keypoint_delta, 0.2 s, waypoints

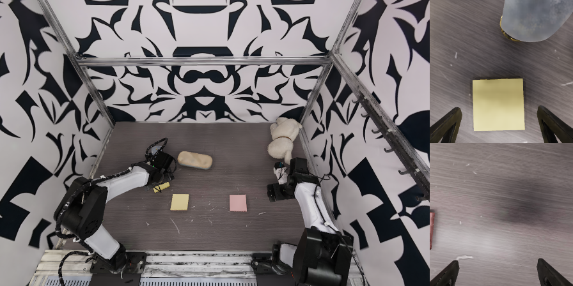R 273 806 369, -6 95 31, 99 1 16, 89. L -272 850 462, -22 88 43, 89 0 45, 89. Camera 901, 0 78 62, 100 0 0

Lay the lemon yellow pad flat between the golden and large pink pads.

R500499501497501502506500503 L498528501500500502493498497
